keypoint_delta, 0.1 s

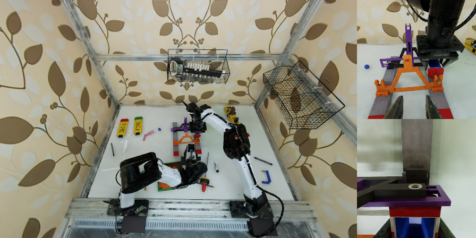R 103 809 556, -1 99 14, 100 0 4, 44. L 48 742 403, 1 16 99, 100 -1 -1, 26. Camera 871, -2 77 64, 100 2 0

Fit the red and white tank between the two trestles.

R499501498487500499517499501 L500500500504500500495500500
